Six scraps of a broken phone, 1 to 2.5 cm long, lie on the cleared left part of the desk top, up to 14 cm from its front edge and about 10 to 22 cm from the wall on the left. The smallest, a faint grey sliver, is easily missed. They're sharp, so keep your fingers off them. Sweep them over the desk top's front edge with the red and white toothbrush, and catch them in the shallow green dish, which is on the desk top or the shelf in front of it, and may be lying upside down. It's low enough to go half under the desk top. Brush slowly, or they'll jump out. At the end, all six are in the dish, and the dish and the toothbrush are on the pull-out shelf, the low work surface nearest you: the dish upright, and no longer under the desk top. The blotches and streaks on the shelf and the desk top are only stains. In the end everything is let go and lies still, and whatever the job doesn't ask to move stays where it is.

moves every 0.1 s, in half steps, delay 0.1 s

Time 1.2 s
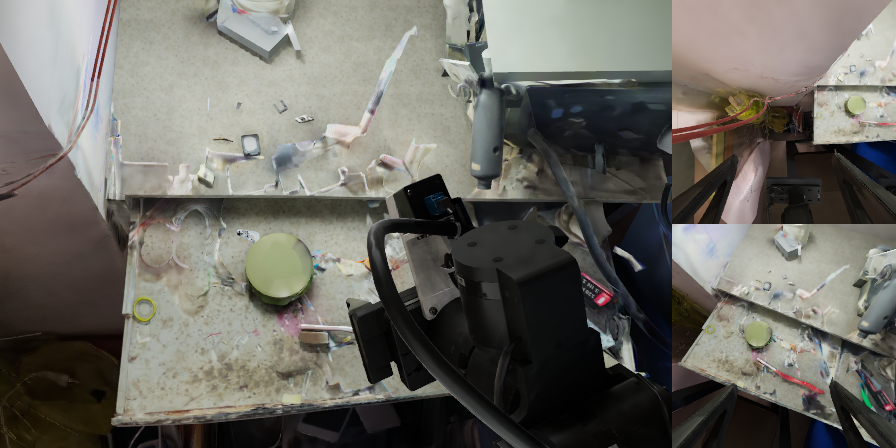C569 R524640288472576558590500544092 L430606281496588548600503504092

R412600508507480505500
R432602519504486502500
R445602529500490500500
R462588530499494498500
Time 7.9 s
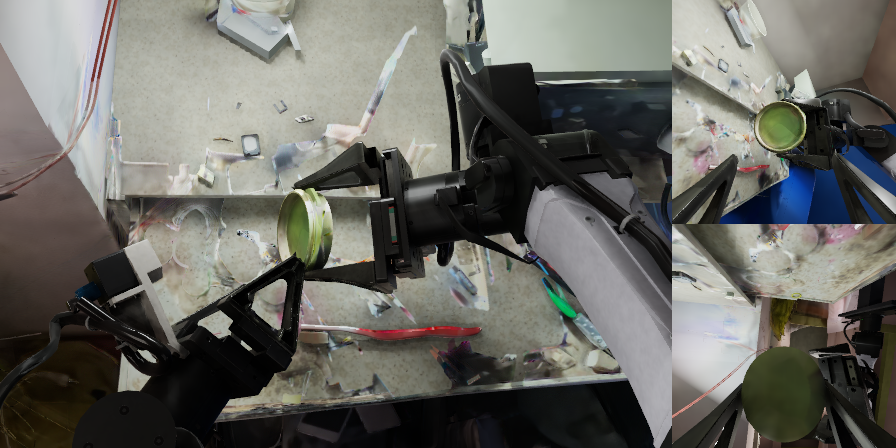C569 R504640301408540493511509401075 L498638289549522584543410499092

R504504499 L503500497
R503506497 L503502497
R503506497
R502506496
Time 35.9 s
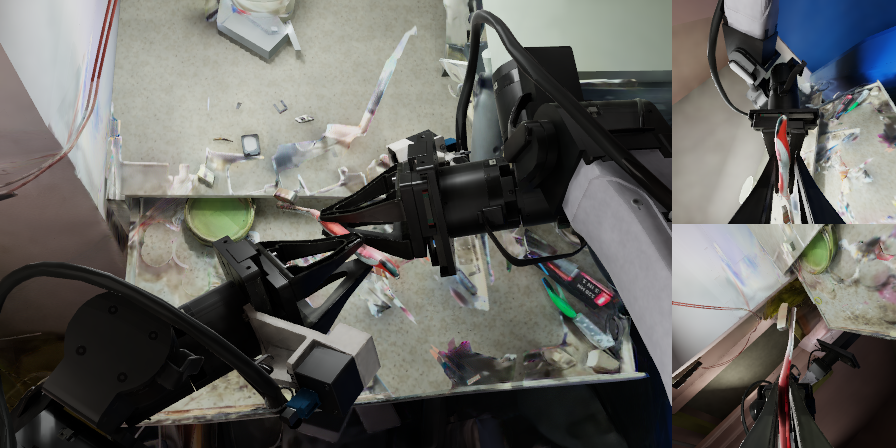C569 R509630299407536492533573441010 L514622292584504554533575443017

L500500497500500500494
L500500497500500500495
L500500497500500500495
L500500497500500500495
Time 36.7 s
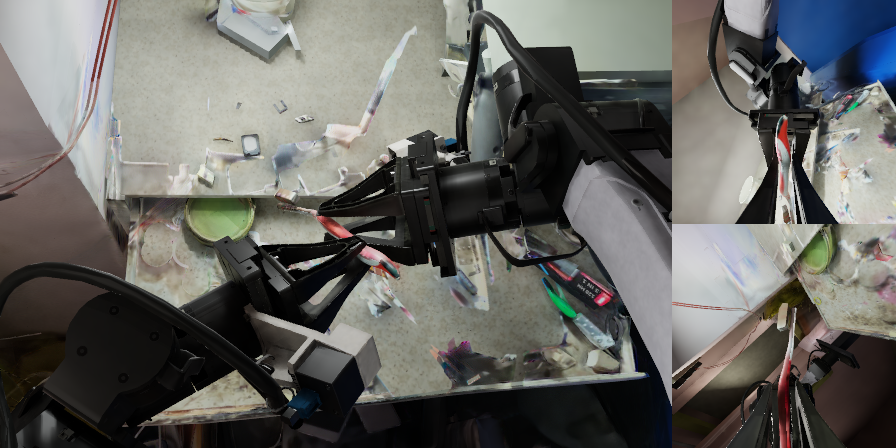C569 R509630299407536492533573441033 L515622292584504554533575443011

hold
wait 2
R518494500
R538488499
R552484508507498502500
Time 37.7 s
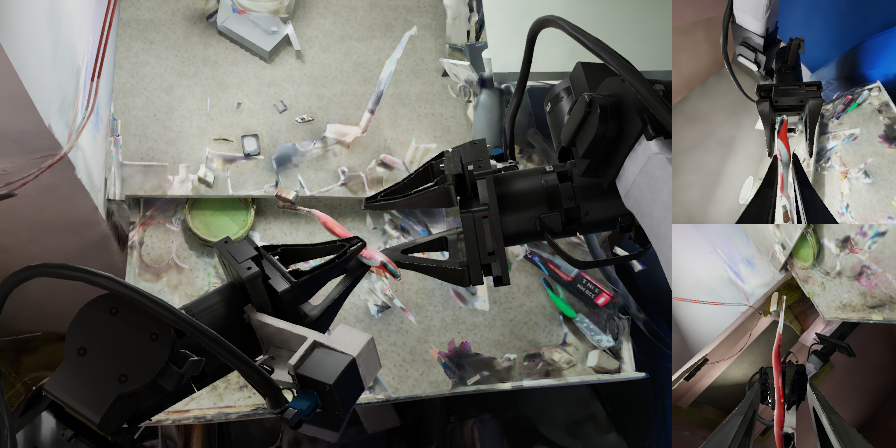C569 R520627297407537494533572438045 L515622291584504554533575443011

R587462494592494463500 L507530496484498522500
R590478491600486454500 L514542498479498540500
R590496491596482449500 L523532502482500550500
R593510491588478443500 L525524508487504556500
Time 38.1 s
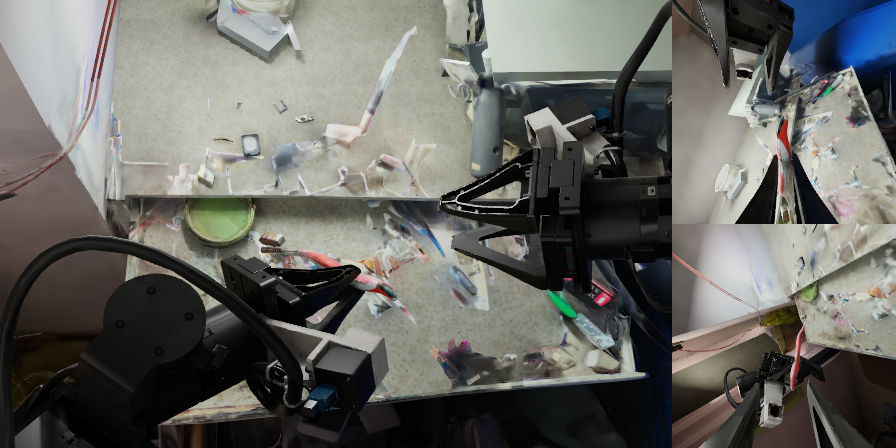C569 R534619295415550515546585475045 L515634289581530550519566428011

R594516493584476438500 L525528513490508559500
R598524495577474433500 L526542515490512564500
R600528493570472431500 L526554515489516567500
R603536493559470431500 L529552515491522566500
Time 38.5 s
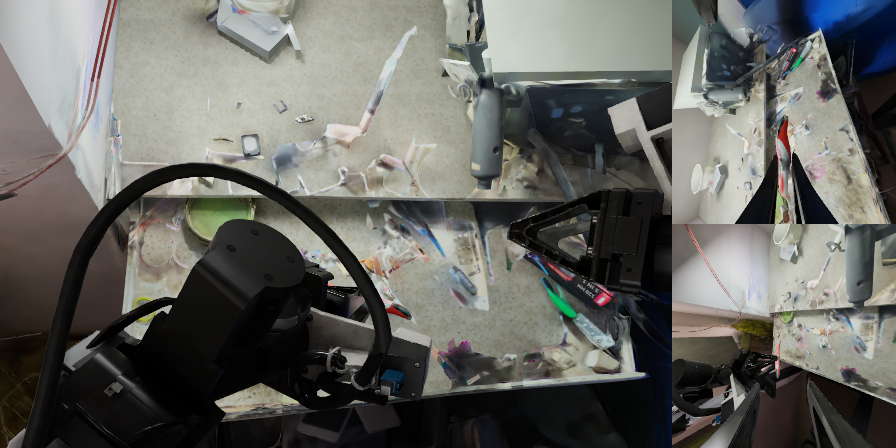C569 R548619292429563533569571514045 L517643286566565537493554416011

R604540492552468429500 L530550516490526564500
R593546491545462430500 L530552516490530564500
R582548490539456429500 L533554517490534562500
R562548492532450433500 L533556514490538562500
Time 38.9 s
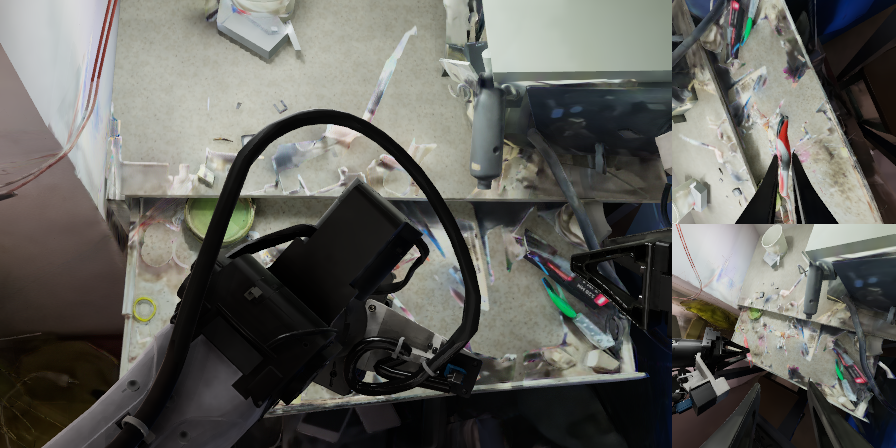C569 R563624290447573543583537541045 L520652285539591518465532412011

R550544494526450438500 L532560512487540561500
R537536494516460452500 L532564512489538552500
R531526497511470464500 L531570515491534542500
R521518500506482476500 L525576513497524524500
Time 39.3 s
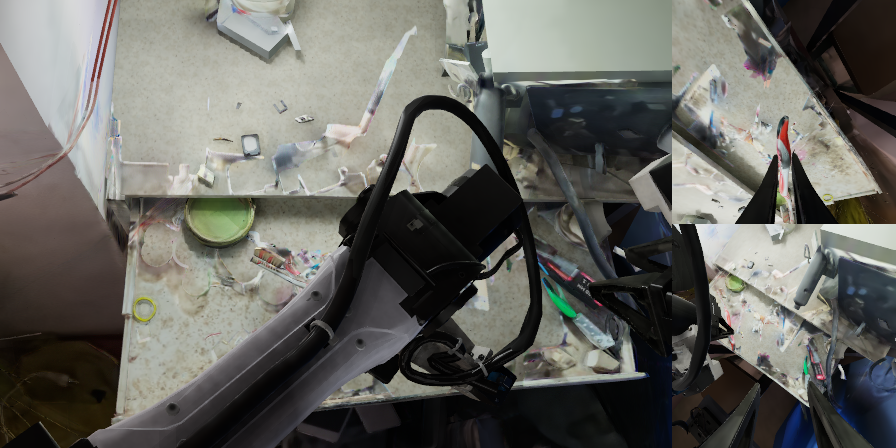C569 R569630289457580542578509563045 L525662284508600502443506418011

R518512503504490486500 L518580511501516510500
R514508504501496492500 L508570506501510504500
R511506504 L497570497498508507500
R510506505 L495562494495506510500
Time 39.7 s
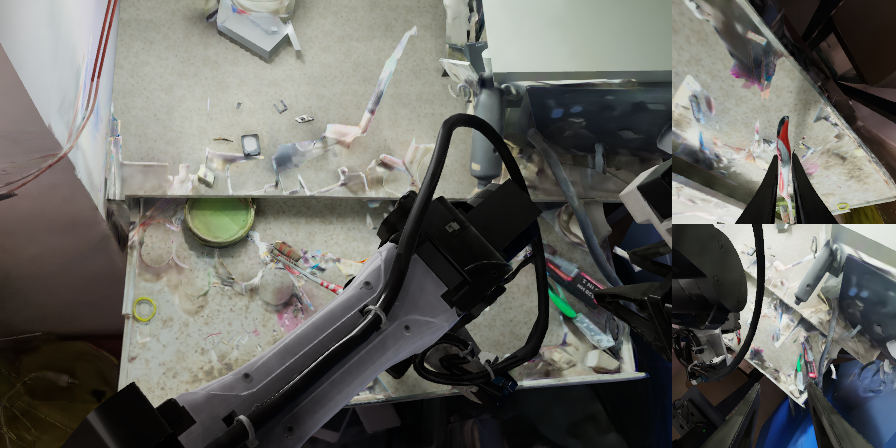C569 R570631288460582541574502568045 L528670286504600503438504422011

R510506505 L496554493494506508500
R510504505 L498542494495506507500
R505504503 L499534493497506505500
R504504505 L499532493497506505500
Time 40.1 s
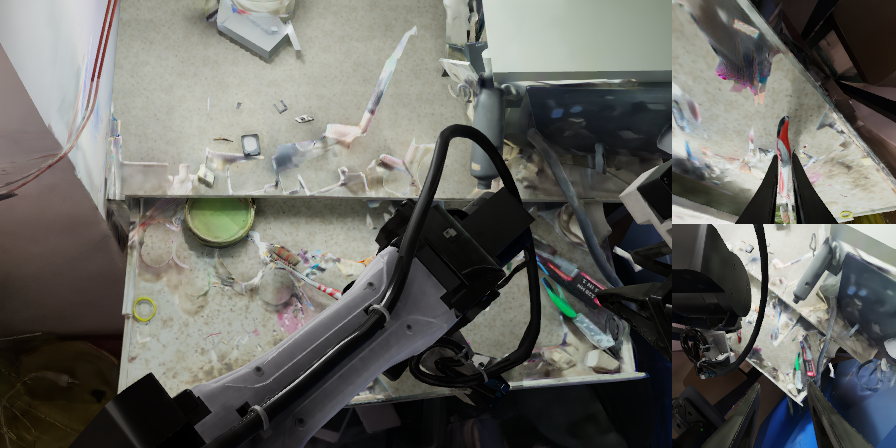C569 R571631289461583541574501568045 L527674286502600502438503422011

R503504503 L499532493495506504500
R501502502 L498530494495506504500
L498528494495506504500
L498524494497504505500
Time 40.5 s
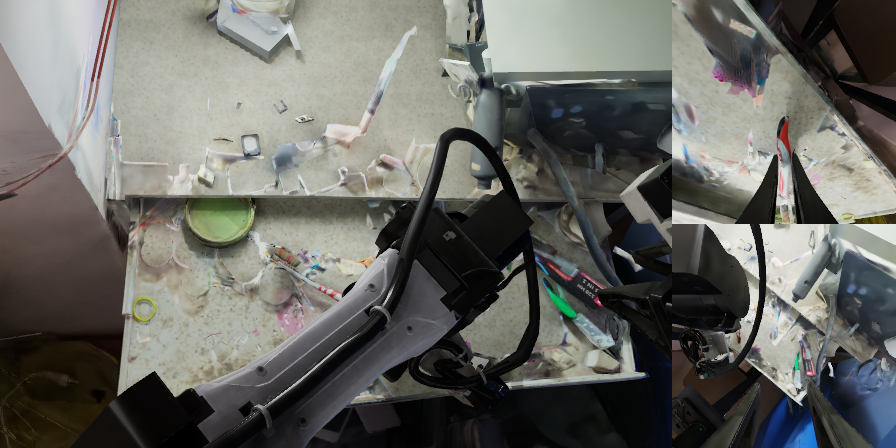C569 R571631289462583541574501568045 L527675286502600502437503422011

L499518496
L500508497
hold
hold
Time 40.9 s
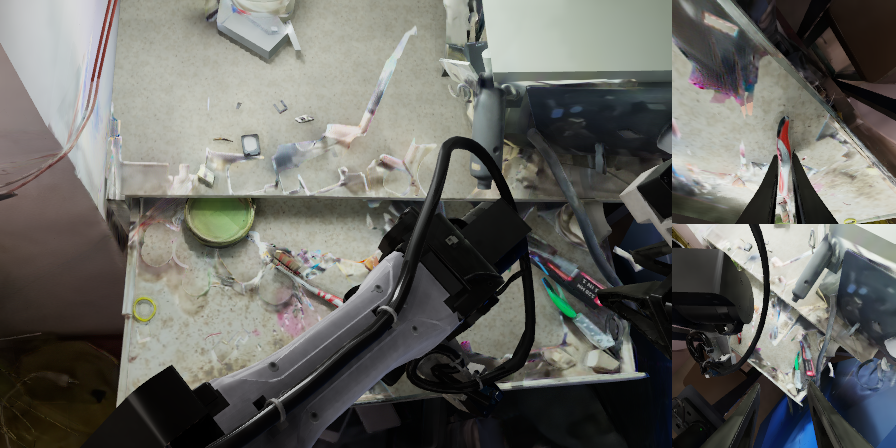C569 R571632289462583541574501568045 L527678285500600500436500423011

hold
L500500500500500500527
L500500500500500500527
L500500500500500500514
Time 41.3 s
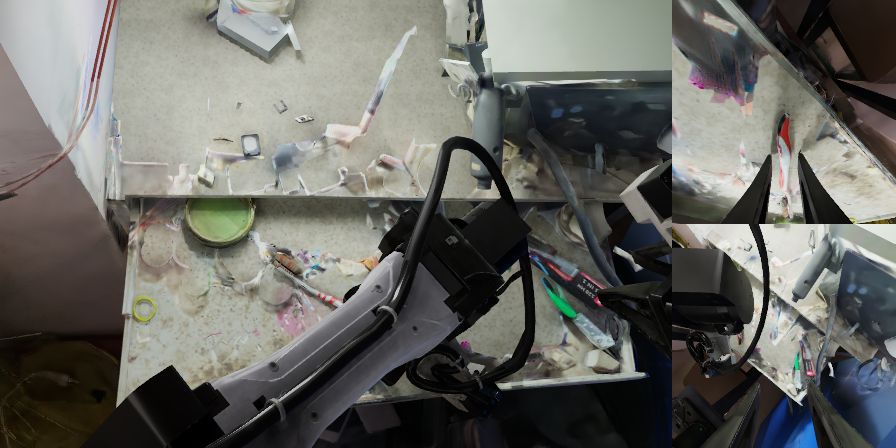C569 R571632289462583541574501568045 L527678285500600501436500423023

hold
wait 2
L500476500500500500506
L500454500500500500506
L488422505498488494508
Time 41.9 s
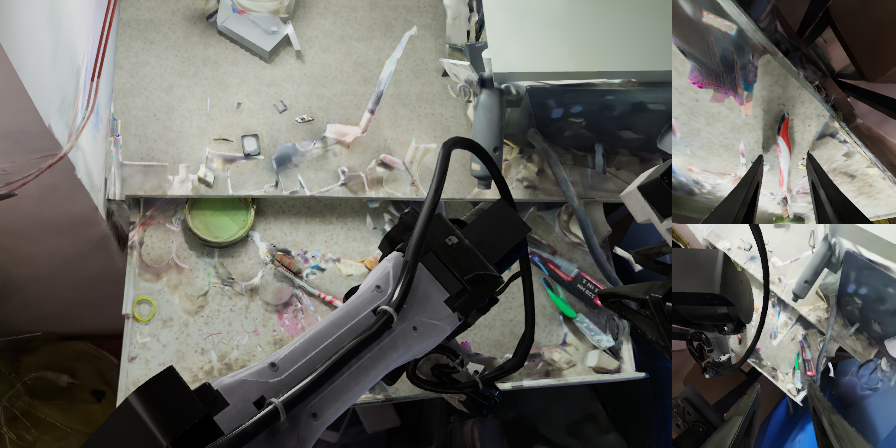C569 R571632289462583541574501568045 L527678285500600501436500423040

L481396511498476486505
L462396511496456474508
L450394519497438463506
L434406512493426461508
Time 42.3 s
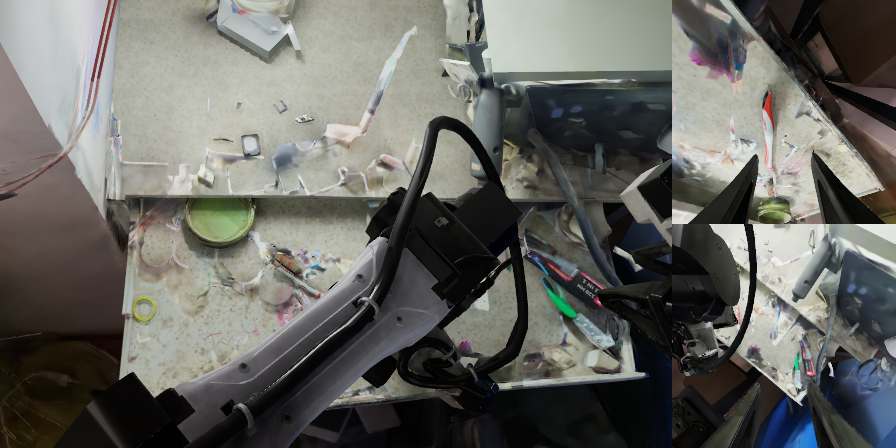C569 R571632289462583541574501568045 L521669284500600496444497418051

L433424505490424461505
L434436496490422461507
L435436495492422460506
L434436496495422457508
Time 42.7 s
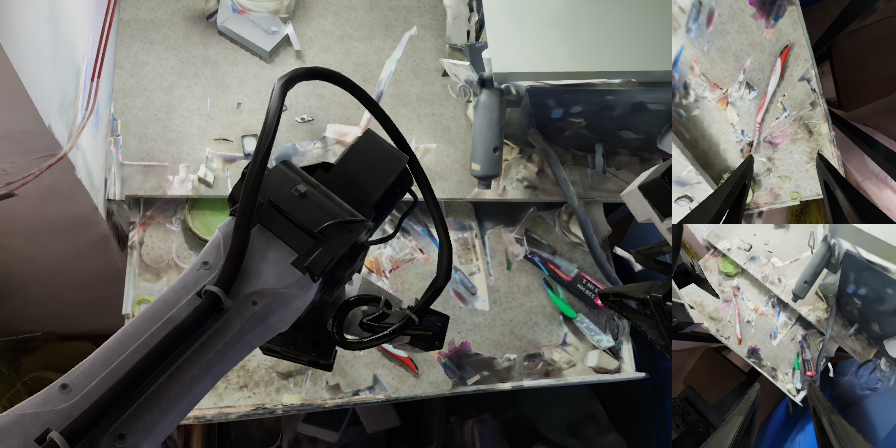C569 R571631289462583541574501568045 L508661286518598497477502403061

L432440498498422457506
R486508499 L428452496499424459508
R472514498 L428460496502424459505
R438532493498496501500 L426472497503424461507
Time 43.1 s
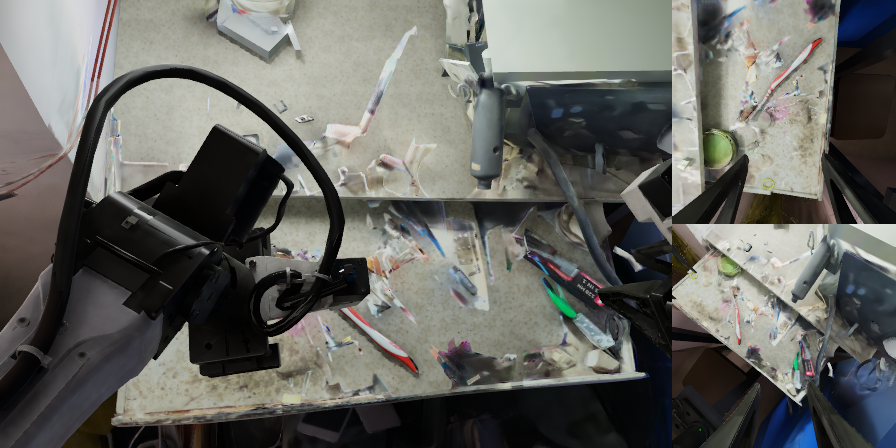C569 R571631290462583542574500567045 L494656287534593511517505402071

R404550480497494503500 L424478497506426461506
R383562474494494502500 L422486498507426462508
R379566470491498502500 L422490498510426462506
R382570470489500502500 L422492498512426465508
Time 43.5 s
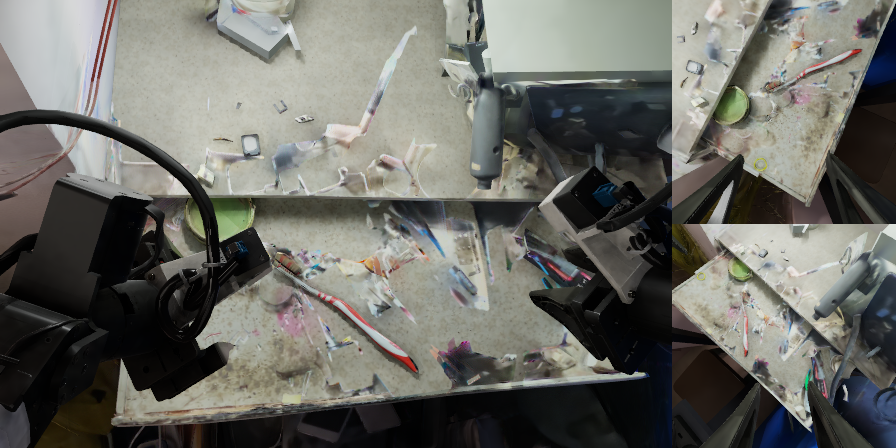C569 R556637290459581542568497573045 L480656287541585533553507415081

R386572469489502502500 L419492498515426466505
R391578472487504500500 L416494501518426469506
R394584472487506500500 L412498502519426473500
R418596484487508498500 L409500505520424477500
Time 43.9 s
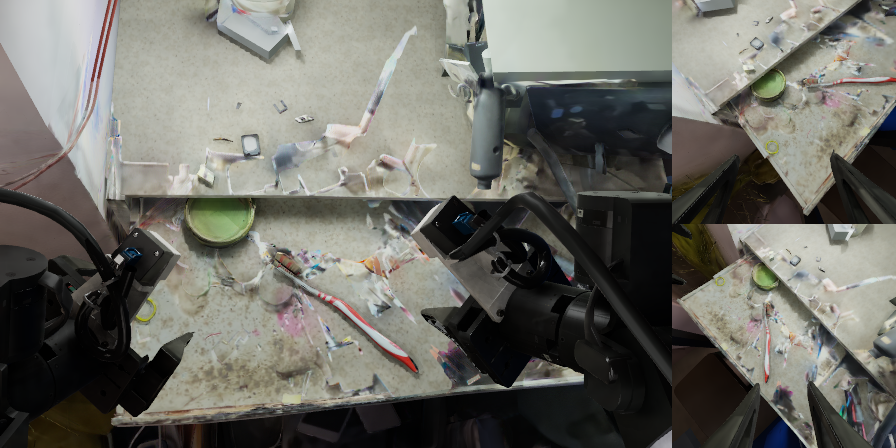C569 R537645288456581539563497578045 L469657287539575554578506437089

R441608493486508496500 L405502506523422480500
R469608498485510495500 L405502506521430485500
R480598496488508495500 L405504503518438487500
R492572494490508495500 L422500504511458491500
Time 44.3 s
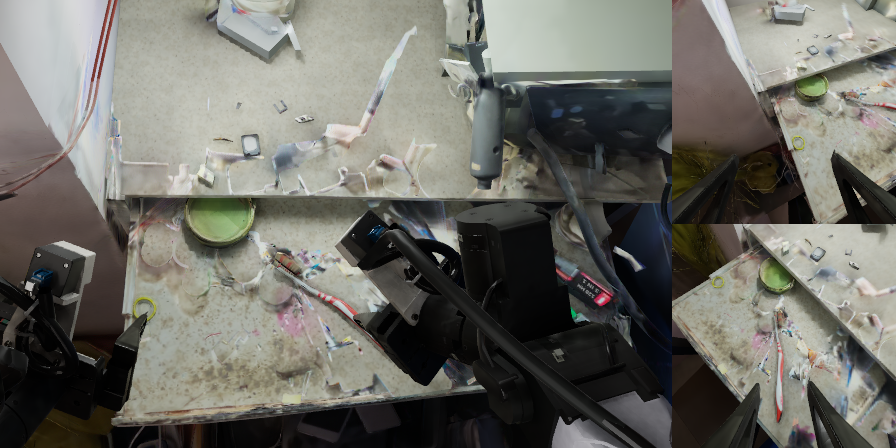C569 R523660290455581537562499578045 L455659288520562576596504472090

R495556488490506495500 L440498501505474493500
R500538484493504495500 L463490503505486496500
R501528483495502497500 L483490502505494496500
R503522482 L493490501505498496500
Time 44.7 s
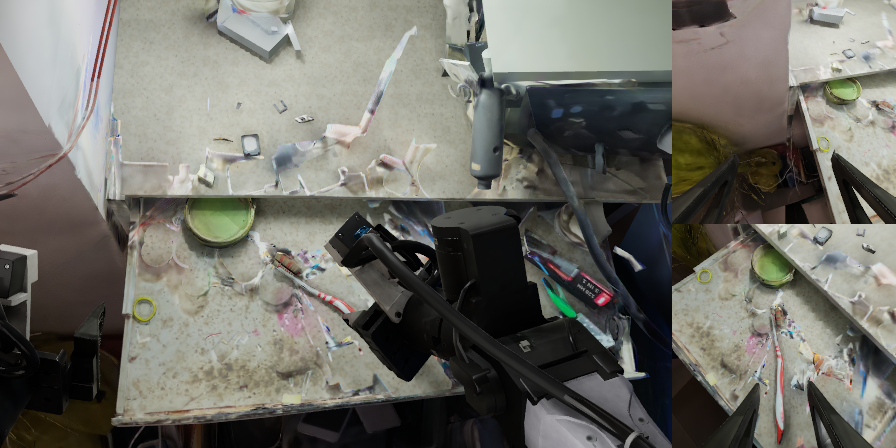C569 R521665291456582537564500577045 L446660288509560579599503486090

R503522485 L496490501
R503522485 L497488503
R503522485 L498488501
R502516487 L498490501
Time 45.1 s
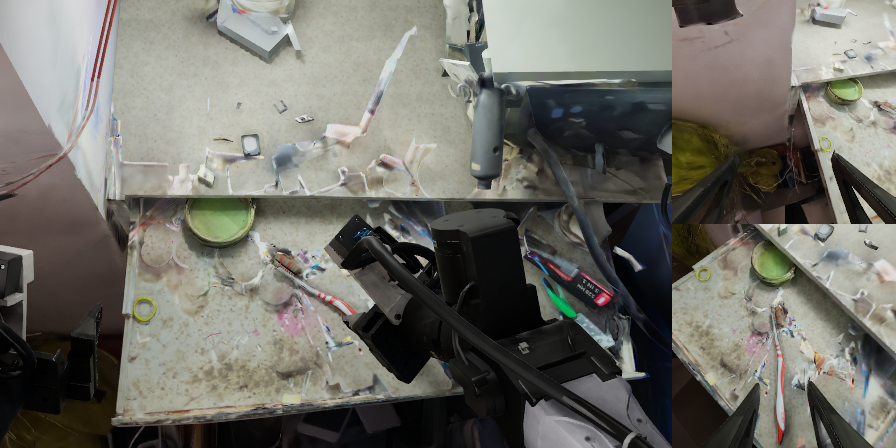C569 R521666291456582536564500577046 L445660288509560579599503487090

R501510492 L500490503
R502504496 L500494500
hold
hold
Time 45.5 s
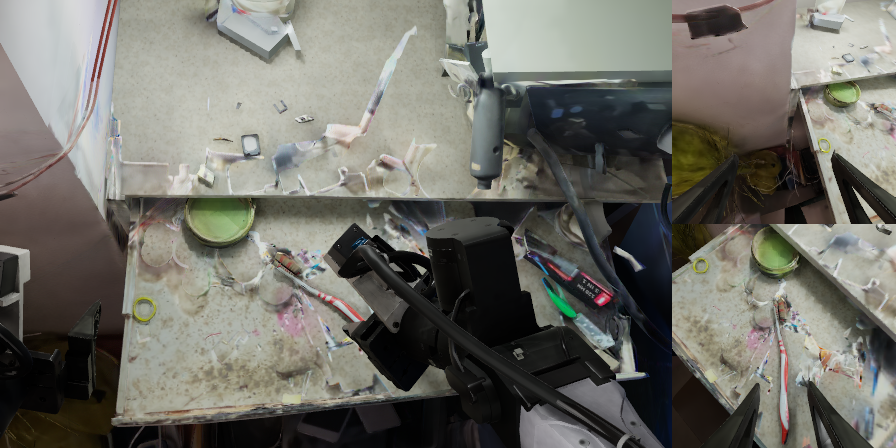C569 R522668289457583535564501577046 L445659288510558581599502486090

hold
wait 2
R497504503
R495508504
R494512502
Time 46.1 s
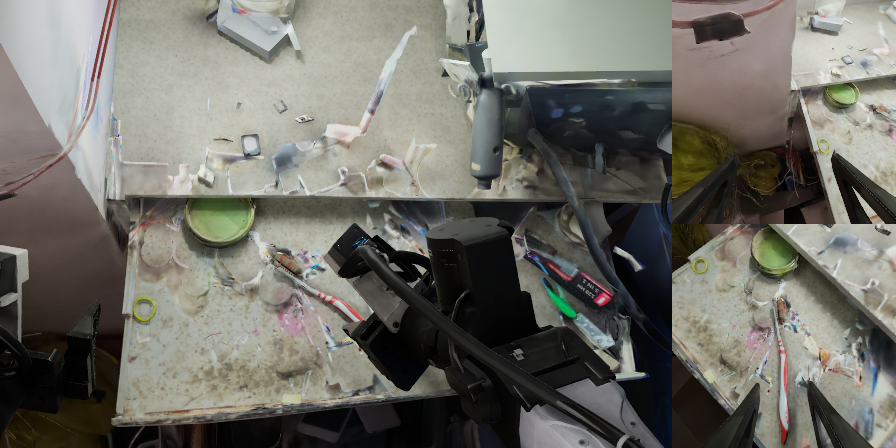C569 R522668289457583536564500577046 L445659288510558581599502487090

R494518500
R493518501
R494518502
R494518502
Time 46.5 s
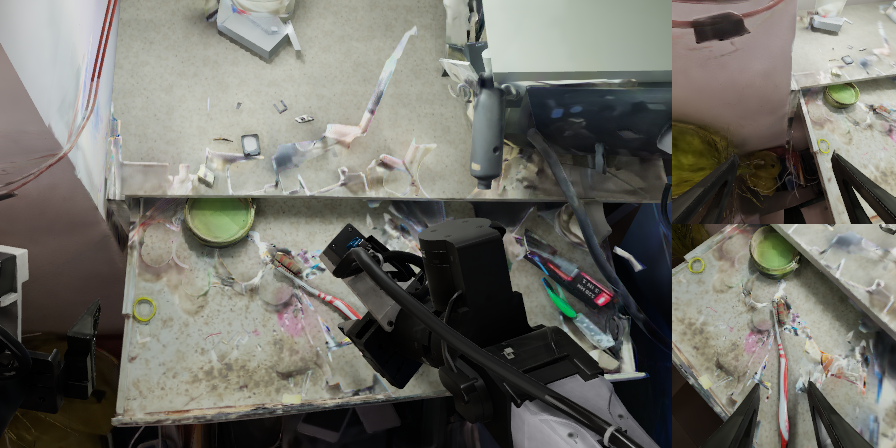C569 R521670290457583536564500577046 L445659288510558581599502487090

R494518502
R494516500
R493518501
R494518502
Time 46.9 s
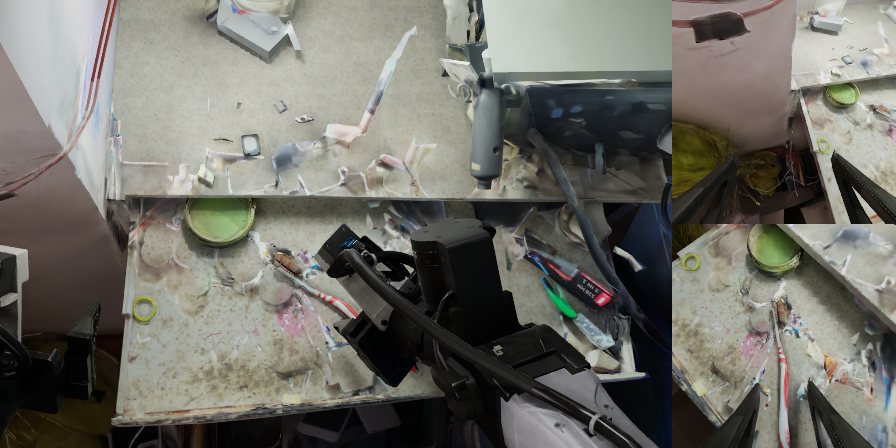C569 R520672290457583536564500577046 L445659288510558581599502487090

R496518501
R496518501
R494518502
R493518501
